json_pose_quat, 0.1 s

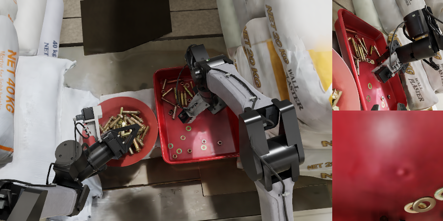R 458 -201 119, 14 -27 -95, 88 48 -1, 22. L 356 46 223, 59 -80 -12, -33 -38 86, 19. Camera 52 -21 934, 44 -3 -90, -10 -99 -2
{"right": {"position": [0.458, -0.201, 0.119], "rotation": [0.132, 0.502, 0.850, -0.082], "gripper": 0.022}, "left": {"position": [0.356, 0.046, 0.223], "rotation": [0.555, 0.747, 0.047, 0.363], "gripper": 0.019}}

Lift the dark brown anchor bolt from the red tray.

{"right": {"position": [0.456, -0.201, 0.118], "rotation": [0.128, 0.502, 0.851, -0.087], "gripper": 0.021}, "left": {"position": [0.355, 0.046, 0.223], "rotation": [0.555, 0.747, 0.044, 0.364]}}
